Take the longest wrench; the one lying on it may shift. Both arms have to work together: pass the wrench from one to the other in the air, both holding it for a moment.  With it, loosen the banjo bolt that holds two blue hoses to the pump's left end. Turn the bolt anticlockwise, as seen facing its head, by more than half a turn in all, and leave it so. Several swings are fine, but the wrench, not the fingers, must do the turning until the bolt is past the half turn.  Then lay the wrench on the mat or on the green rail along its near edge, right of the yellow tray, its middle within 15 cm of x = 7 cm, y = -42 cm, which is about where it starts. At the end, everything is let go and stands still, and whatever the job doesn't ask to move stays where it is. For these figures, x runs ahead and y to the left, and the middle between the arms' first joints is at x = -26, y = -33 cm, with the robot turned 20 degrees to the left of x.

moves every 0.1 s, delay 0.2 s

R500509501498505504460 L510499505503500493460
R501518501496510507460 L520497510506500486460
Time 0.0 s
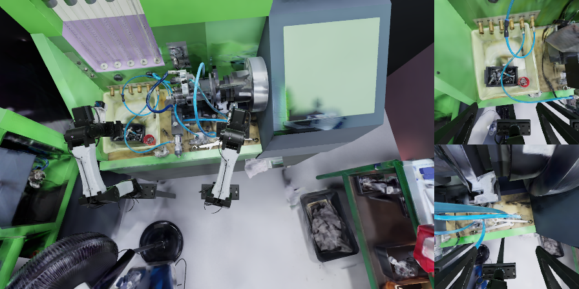C575 R518742333502589546600499497095 L381742335500589546600500499095

R501526501494514511461 L528495514508500479475
R500528502494516512482 L533491515510500475500
R500527503495517513490 L535487515511500473500
R498527504495517513500 L537484514511501473500
R498527503495517513500 L538480512510502472500
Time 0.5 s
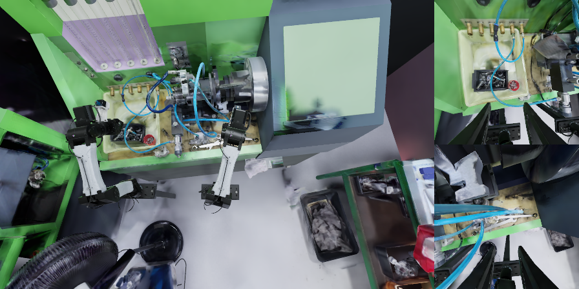C575 R519751332500593538598508482038 L388743339517585550598480499053

R498526503495518513500 L538479511510503472500
R497527501494518513500 L538478508509504471500
R497527500494518513500 L539476505508505471500
R496527499494518513500 L538473503508507471500
R496527498494519513500 L538472501508508471500
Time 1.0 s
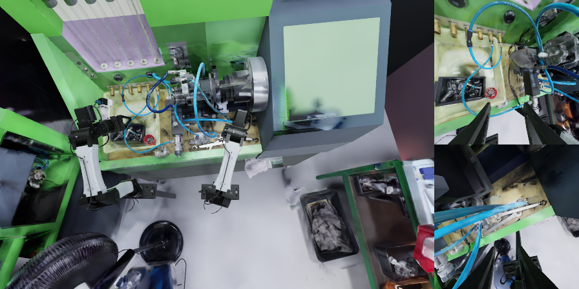C575 R519762332495595530590518460038 L399740342542571556587451496053

R496526498494519513500 L537472497507507471500
R495527497493519512500 L537472494507507471500
R495527497493519512500 L537471490507506472500
R494527496493519512500 L536470487507506472500
R493526495492519512500 L535471483507505472500
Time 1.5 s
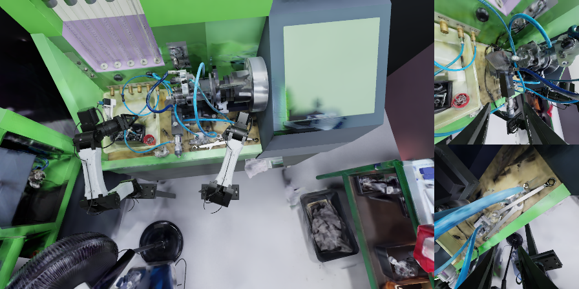C575 R518773329488597522576523439038 L411735342565550557566426490053

R492526495492519511500 L534471480507505471500
R491526496492519511500 L533473476506506471500
R490527496492519512500 L531472473506507472500
R489526498492519512500 L529473468505509473500
R488526499493519512500 L527475464504511473500
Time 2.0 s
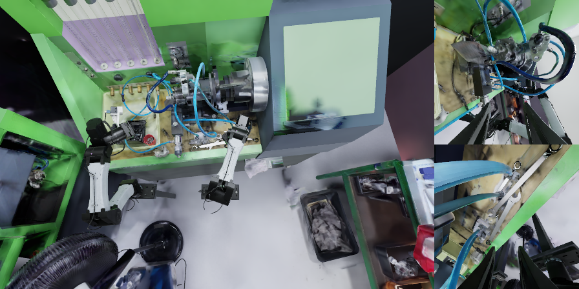C575 R516784327482597516557524421038 L424732333580525555539409485053

R487523502494519511500 L523478462503512476500
R486520503495517510500 L519480463503512479500
R487515505496515509500 L514481467503511482500
R487512506497512509500 L511484471503510486500
R487509506497510508500 L509486475503509489500
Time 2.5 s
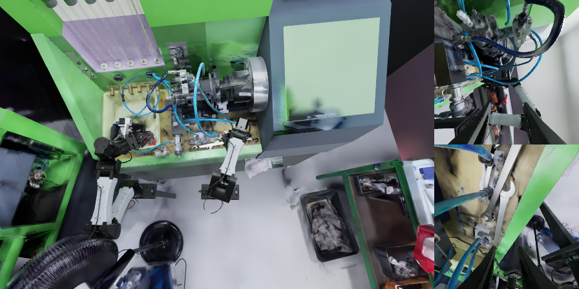C575 R513793327475596514535522409038 L432730320589501545510402483053

R488508505498507507500 L507488479503508491500
R489507503498506506500 L506490482503507493500
R489506501498505505500 L504492484503505494500
R490505501497504505500 L504492485503505495500
R490505501497503505500 L504494486503504496500
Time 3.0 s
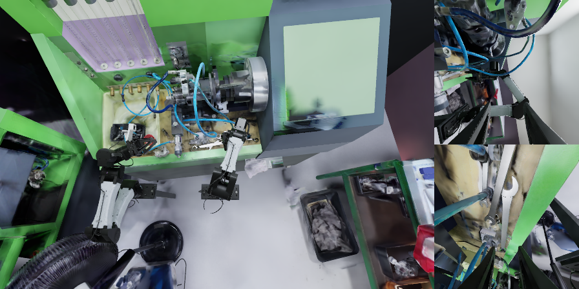C575 R510796330471594517524524406038 L435729313592492537498401484053

R491506500497503505500 L504494486502504496500
R491505499498502504500 L503495488502504496500
R492504498498501504500 L502496492502503497500
R493503497497501503500 L501496495502502498500
R494502497497500503500 L501495495503501499500
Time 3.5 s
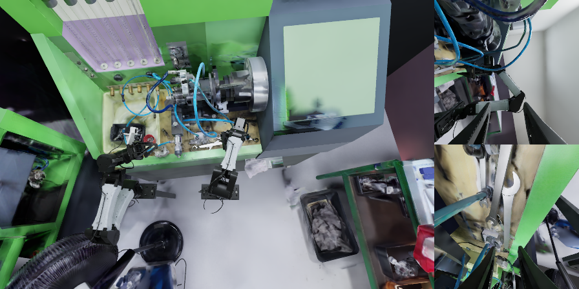C575 R509797331469594517520524405038 L436728309593487533493402484053

R494502496497500503500 L501495496503501499500
R494502496498499502500 L501496496
R495501497 L500497497
R496501497 L500498498
R498501498
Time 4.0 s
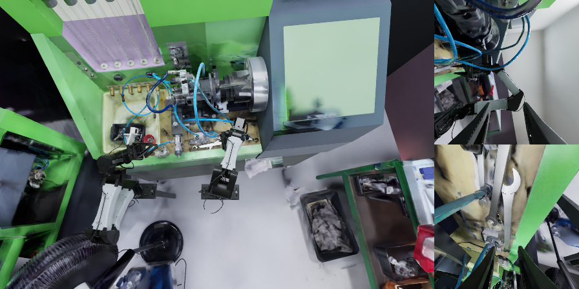C575 R508797331468593517519524405038 L436727308594486532492402482053

R499501498
hold
hold
R497508499
R493516500
R494515501
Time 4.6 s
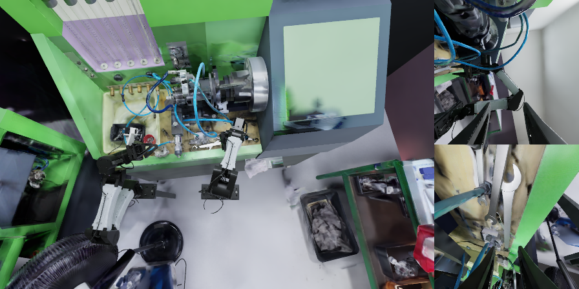C575 R507798331468593516520523405038 L436727308594485532491402481053

R496514506
R498512509
R496514507
R497512504
R498512502
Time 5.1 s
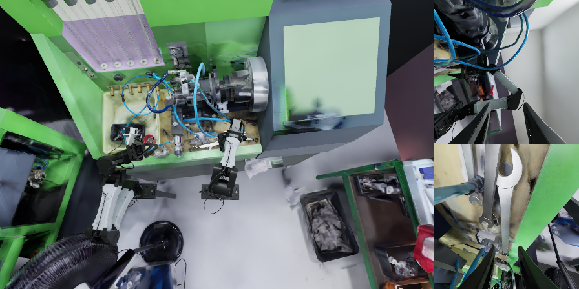C575 R504804331467593516520524405038 L436727308594485532491402481053

R498512500
R497513498
R497513497
R497513497497500500500
R497513496497500500500
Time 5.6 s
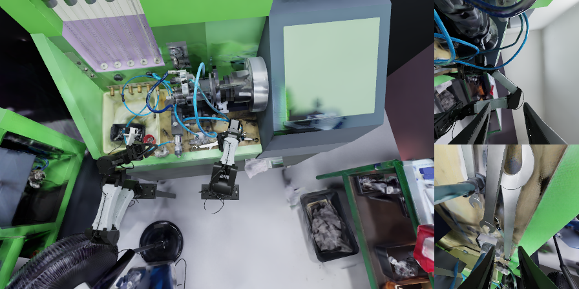C575 R503806333468593519520526405038 L436727308594485532491402481053

R497511495496500500500
R498509494496500500500
R499507494496500500500
R499507493496500500500
R499506492496500500500
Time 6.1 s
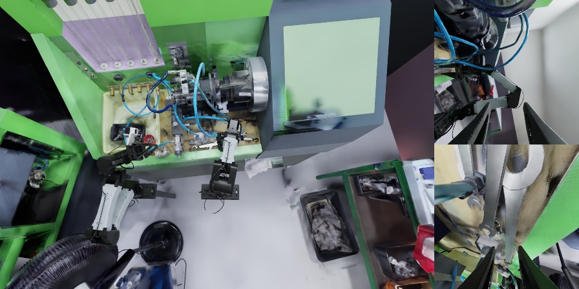C575 R503808334468593519520526405038 L436727308594485532491402481053

R499506492496500500500
R499506493496500500500
R500504494497500500500
R500503495
R500501496
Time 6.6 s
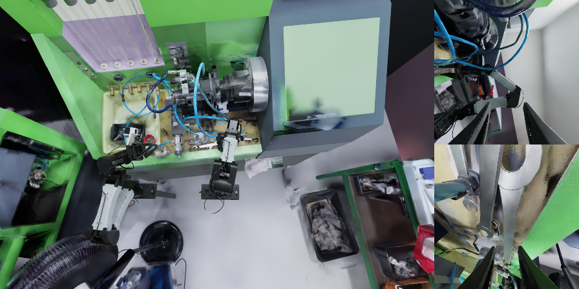C575 R502809333467593517519524405038 L436727308594485532491402481053

R501500497
R501500498
hold
hold
hold
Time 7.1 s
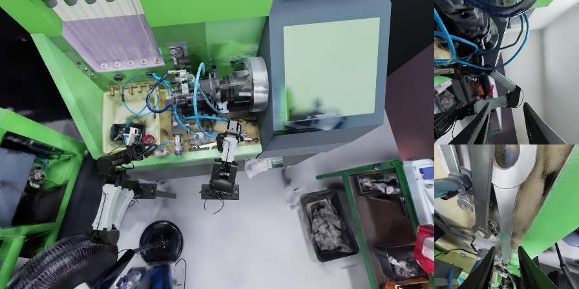C575 R502810332467593516519523405038 L436727308594486532491402481053

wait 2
R499502501
R498504502
R498507502
R497509503
R496510504
R496510505
R497510505
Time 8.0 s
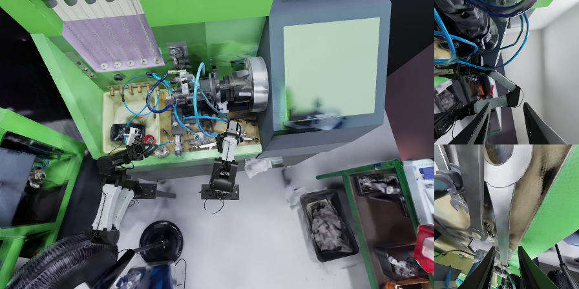C575 R502811331467593515519522404038 L436727308594486532491402481053

R497510505
R498507505
R498505504
R499503504
R499503503
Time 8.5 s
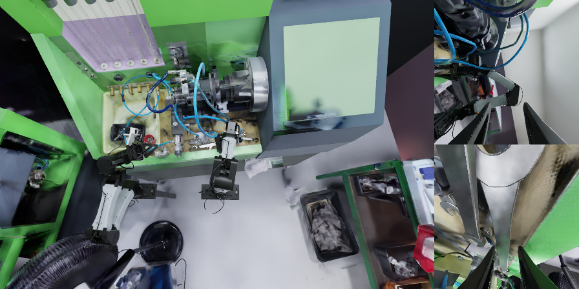C575 R501814332467593515519522404038 L436727308594486532491402481053

R499503503
R499503503
R499503503
R499503502
R500502500
R500502500
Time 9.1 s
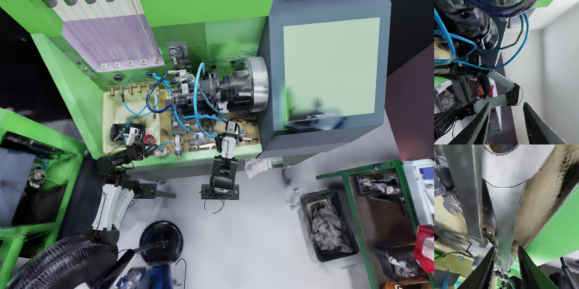C575 R500814333466593516519524405038 L436727308594486532491402481053

R500502500499500499462
R500502499499500499462
R501504494497500498481
R501504493497500499480
R501504494497500499480
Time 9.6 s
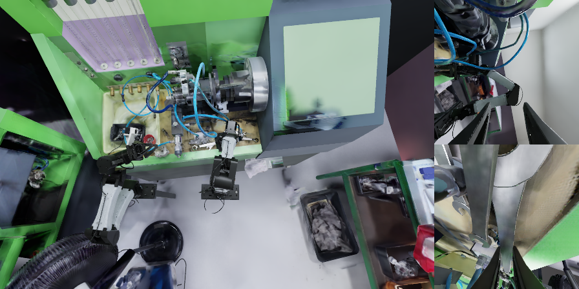C575 R500813334466592519519526405020 L436727308594486532491402481053

R501504493497500499490
R500504493497500499490
R500504493497500499490
R501504493497500499490
R501504493497500499490
R500504493497500499490
R500504494497500499490
R501504493497500499490
R500500491498500500490
R500497488499501501490
R496494475499500502490
R492491462498500504490
R484487454499498507490
R478482455501496509490
R475481460501495510490
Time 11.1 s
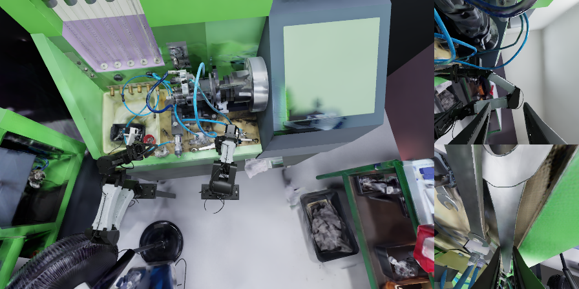C575 R499813326466592521521529407020 L436727308594486532491402481053

R467474461503494514490
R460465475512492518490
R457456486519490520490
R457450497524489521490
R459446504526488521490
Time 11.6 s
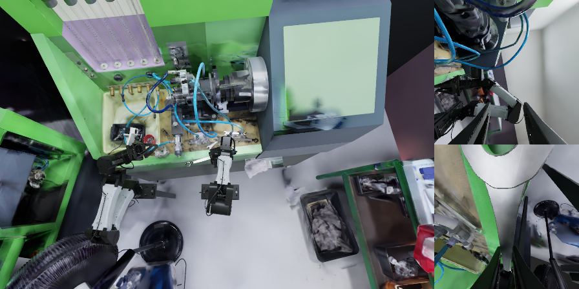C575 R487808309453586518527534410021 L436727308594486532491402481053

R460445506527488521490
R462443505527487521490
R464441504528487521490
R466438504529486521490
R467436503530486521490
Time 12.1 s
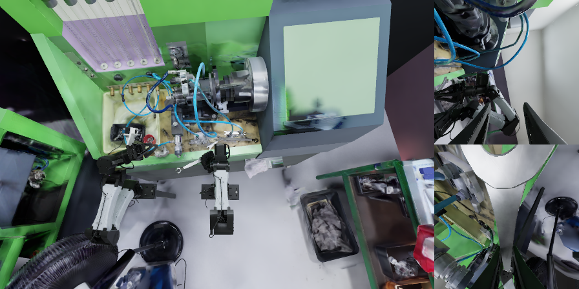C575 R476797306437573527531555422021 L436727308594486532491402481053

R469433505532486521490
R471430506534486520490
R472427508536486520490
R473424509537486519490
R474422510538486519490
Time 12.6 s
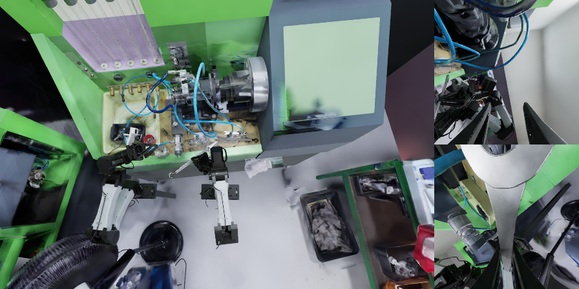C575 R467783304422554532529576442021 L436727308594486532491402481053

R475419511540486519490
R481429509535489516490
R481426507536489516490
R480423505537488516490
R477417502540487518490
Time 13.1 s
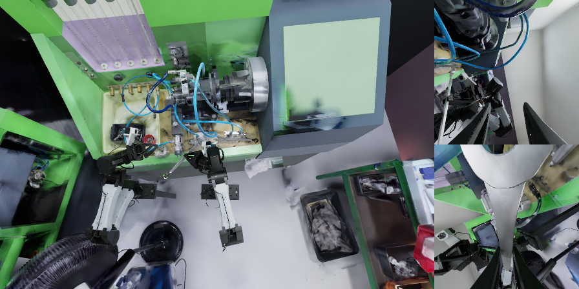C575 R459770307412534533523591466021 L436727308594486532491402481053

R483426501535489516490
R484423498536490517490
R484421494538489519490
R487429492534490517490
R488425489535490518490
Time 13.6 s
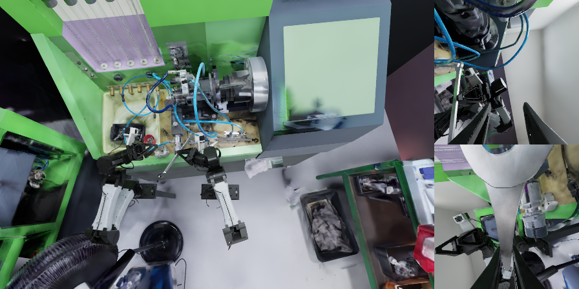C575 R452759308406519529515598485021 L436727308594486532491402481053

R489424484536490520490
R487421478539488523490
R489427474537488523490
R492432473535489523490
R497437475532492521490
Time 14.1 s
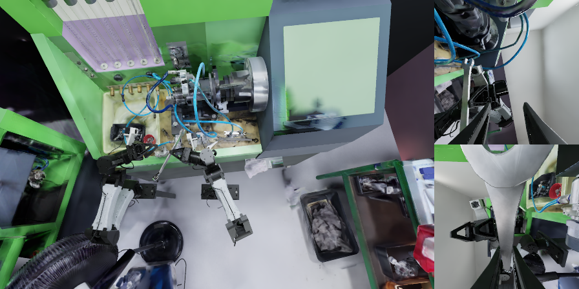C575 R445750305402501520501600503020 L436727308594486532491402481053

R494434478529493519490
R491430481527494518490
R495434485525496516490
R502436490524500516490
R509439493523503515490
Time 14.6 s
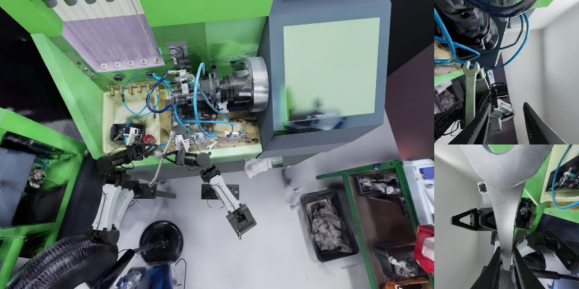C575 R438746300401491506492599510020 L436727308594486532491402481053

R511440491523502515490
R511441490522502515490
R511441490522502515490
R510446491521501514490
R508460493516501510490
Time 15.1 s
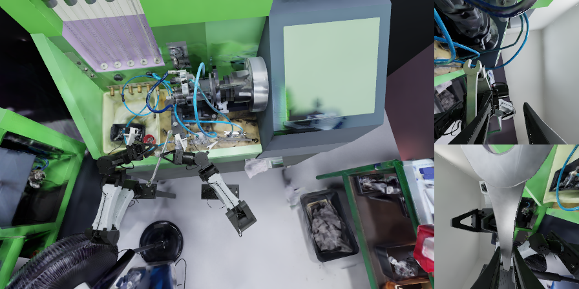C575 R438741300401487507488598515020 L436727308594486532491402481053

R505478496510501506490
R502492498505500503490
R501498499
hold
R500504501
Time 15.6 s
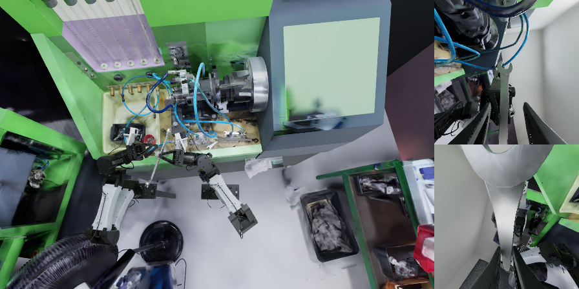C575 R440730298403476505478593530020 L436727308594486532491402481053

R499505502
R499506501
R499505500
R499504500
R499504500
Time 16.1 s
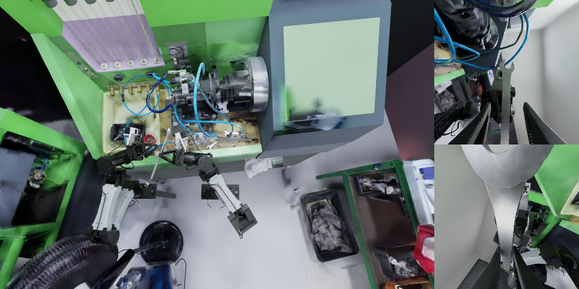C575 R440730298403476505478593530020 L436727308594486532491402481053

R499504500
R499504500
R500504500
R500503500
R500503500
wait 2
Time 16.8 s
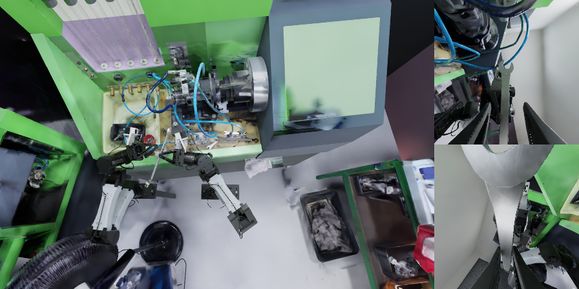C575 R440730298403476504478593530020 L436727308594486532491402481053

hold
hold
hold
hold
hold
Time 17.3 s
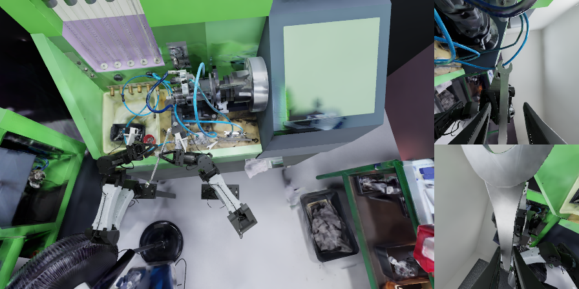C575 R440731298403477505479593529020 L436727308594486532491402481053

hold
L508500501501500501500
L516501502502499502500
L521501504502498503500
L519500509502496503500
L512500512502494502500
L509500513501494502500
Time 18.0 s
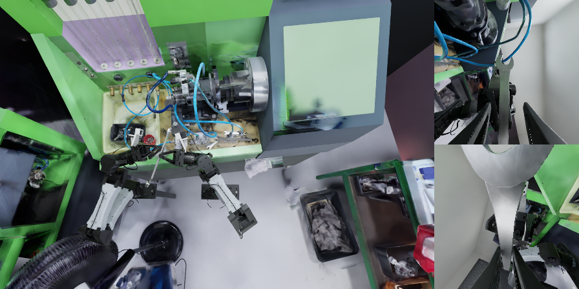C575 R440731298403477505479593529020 L443727306595487528492402480053

L508498511502494501500
L508496509502496500500
L506496507502497500500
L505495507502497500500
L506492505502498500500
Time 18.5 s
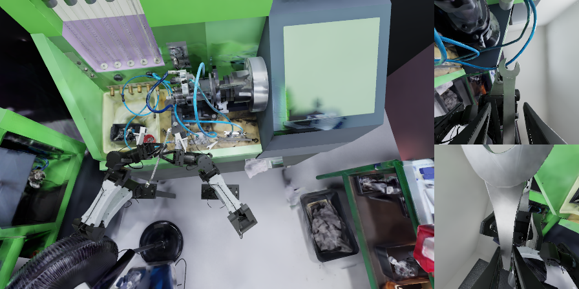C575 R440731298403477505479593529020 L447729309594489531495402480053

L507491504502498499500
L507492504
L504495504
L501494504
L499492502503499499500
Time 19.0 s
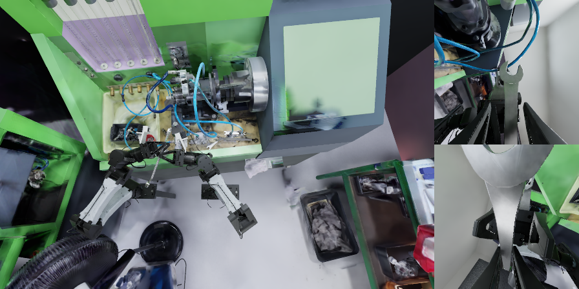C575 R440731298403477505479593529020 L450729310594490532496402481053

L500492501503499499500
L499491500503500499500
L499491500503500499500
L500493500
L500496499
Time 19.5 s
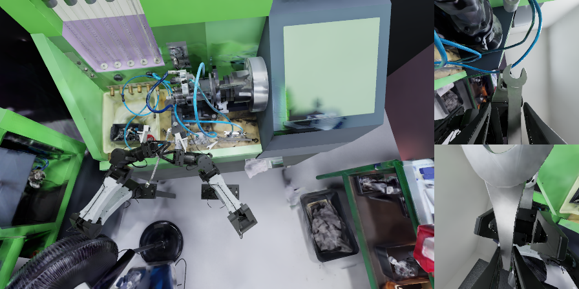C575 R440731298403477505479593529020 L450729311594490533496402480053

hold
hold
L500498499
L500499499501500500460
L500499500500500500460
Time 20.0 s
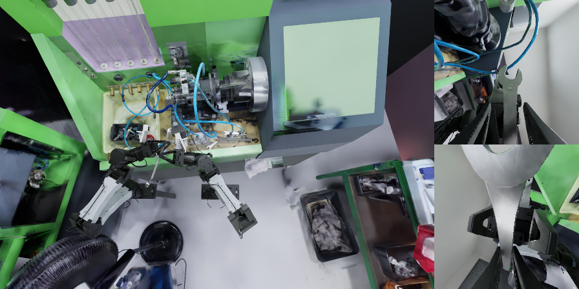C575 R440731298403477505479593529020 L450728311594489533496402479053

L500500500500500500465
L500501500500500500479
L500501500500500500479
L500501500500500500479
hold
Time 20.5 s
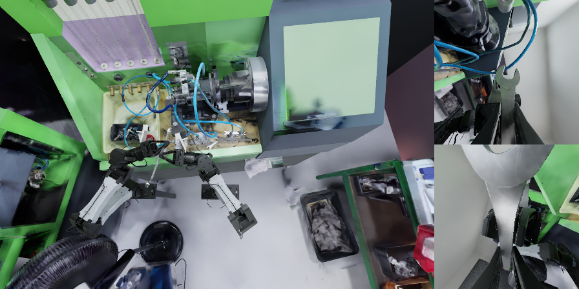C575 R440731298403477505479593529020 L450727311594489533496402478022

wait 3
R500500500500500500523
R500499500500500500523
R500500500500500500520
R499503502
R498504503
R498504503
R509501502498501499500 L498505504
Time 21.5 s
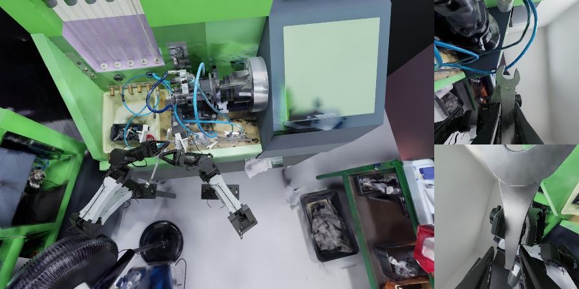C575 R440729297403475504477592531042 L450727311594489533496403478022

R520498501499502499500 L495511508
R525487499500504499500 L491519516500499501490
R525475491502504500500 L488524520500499502490
R520464484502503500500 L486529523501499503490
R516462485500504499500 L485527522503501502490
R512470488498504498500 L487520517506502501490
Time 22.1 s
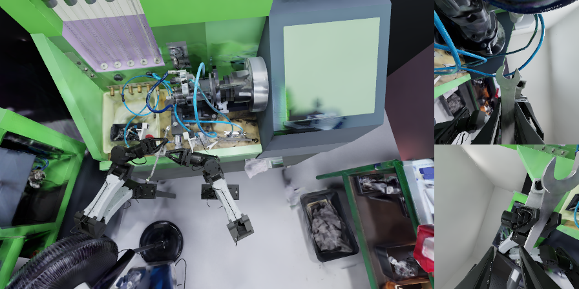C575 R449722297405472511478590537042 L446737319593493537500402482022

R512479490495505497500 L488518517507502501490
R513482489495507497500 L488517517508502502490
R514481487497508498500 L487517518509502502490
R516479482498508499500 L487518522508500501490
R518481481498509499500 L487518525507499500490
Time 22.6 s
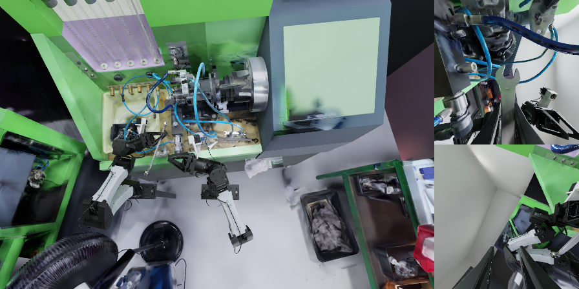C575 R455707289406471516480589541042 L439749329592496538503402482022

R517484482497509499500 L488514524507498500490
R511492489497507498500 L489510528507496499490
R505501498496504498500 L489506531507495498490
R500508506495503498500 L491502530506495497490
R500507505496501498500 L493495531505494496490
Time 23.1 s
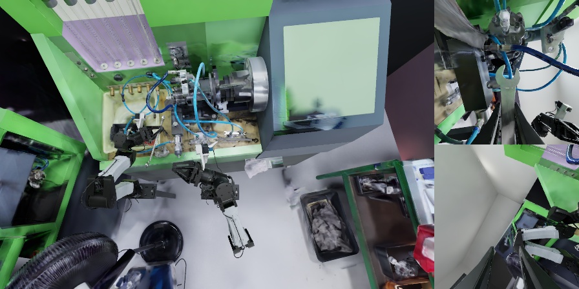C575 R461700282407470524483588544042 L434761341591496542504402482022

R500505503497501499500 L496487529506494496490
R500504502 L497486529505493496490
R499503499 L497489526503493496490
R499502499 L499491522501494496490
L500492520500495497490
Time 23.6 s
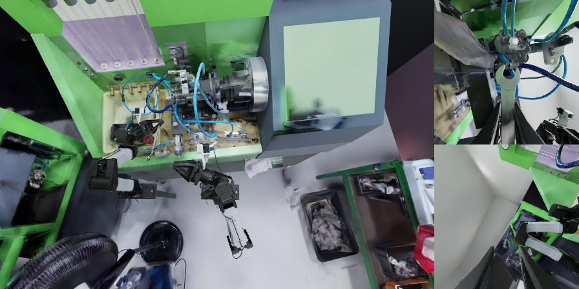C575 R461701283408472527485590542042 L433761350588492546503402479022

L501492518500495497490
L502492516500496497490
L502494516499496497490
L501494516499496498490
L501494515500496498490
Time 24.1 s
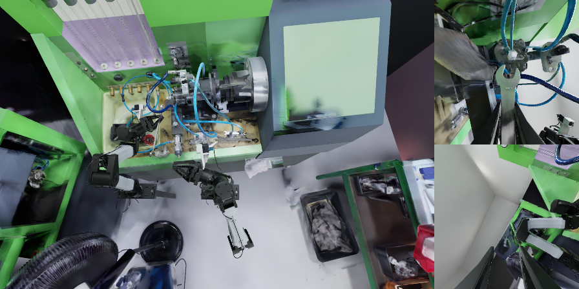C575 R461701283407473526485590541042 L433760355587491549502402479022

L501495512499497498490
L501498510499498498490
L500498508499498498490
L500497507
L500495506
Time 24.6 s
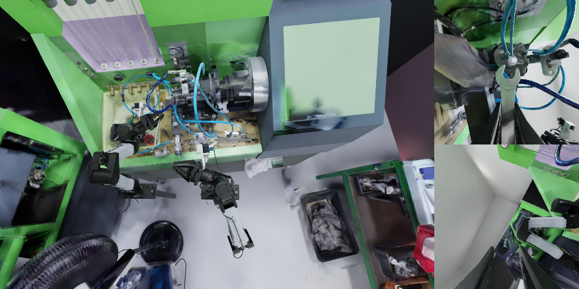C575 R461701283408472526485590541042 L434760357586490550501402479022

L500494506
L500495505
L500497504
hold
hold
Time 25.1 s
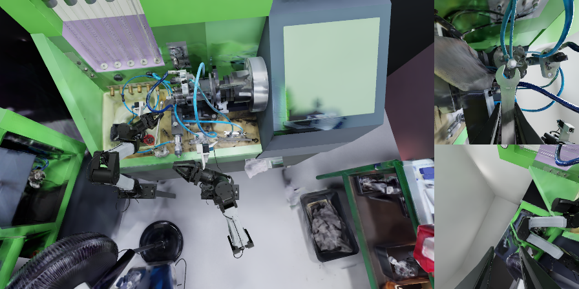C575 R461701283408472526485590541042 L434758358585489552500402479022

hold
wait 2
L502500503503502501490
L504500506506503501490
L506500508508505502490
L507500506510506503490
